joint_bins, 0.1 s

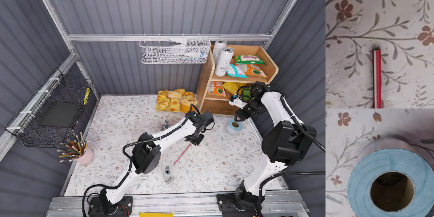R joints -16 112 105 -75 -4 -44, 394 -400 143, 15 5 -99, 49 -87 3, 50. L joints -56 138 131 -73 -1 -13, 292 -113 77, 14 -12 -98, -68 -73 -1, 34. Camera -60 57 791, 64 -1 -77, -2 -100 -1

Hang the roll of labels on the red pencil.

130 131 125 132 130 125 143 128 128 121 135 128 128 96
